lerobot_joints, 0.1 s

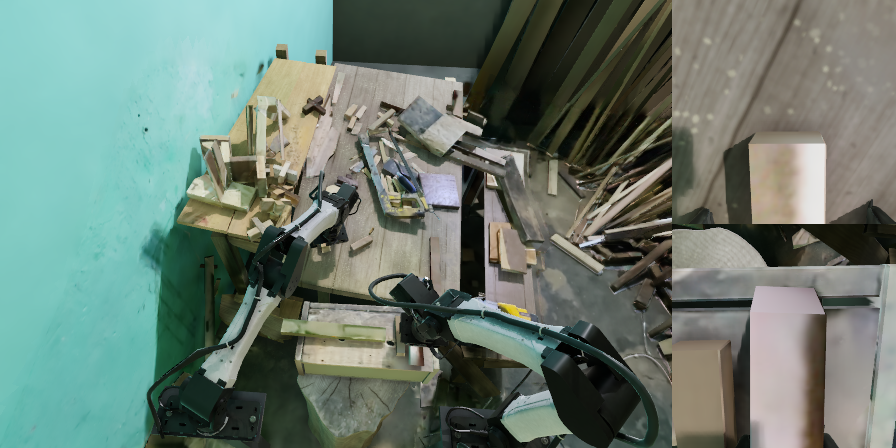R joints 44 86 43 -39 7 43, 201 -135 163, 20 2 -98, 0 -100 -2, 27. L joints -25 165 140 -59 -12 -44, 515 107 39, 19 16 -97, 35 -93 -8, 66. Camera -125 42 1076, 56 3 -83, 7 -100 1
{"right_j1.pos": 43.6, "right_j2.pos": 85.9, "right_j3.pos": 43.5, "right_j4.pos": -39.1, "right_j5.pos": 7.4, "right_j6.pos": 43.5, "right_grip.pos": 30, "left_j1.pos": -24.5, "left_j2.pos": 165.2, "left_j3.pos": 140.4, "left_j4.pos": -59.1, "left_j5.pos": -12.5, "left_j6.pos": -44.0, "left_grip.pos": 72}

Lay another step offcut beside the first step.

{"right_j1.pos": 44.1, "right_j2.pos": 85.7, "right_j3.pos": 43.0, "right_j4.pos": -39.2, "right_j5.pos": 8.6, "right_j6.pos": 43.8, "right_grip.pos": 13, "left_j1.pos": -24.1, "left_j2.pos": 165.6, "left_j3.pos": 141.5, "left_j4.pos": -58.7, "left_j5.pos": -12.2, "left_j6.pos": -43.4, "left_grip.pos": 73}
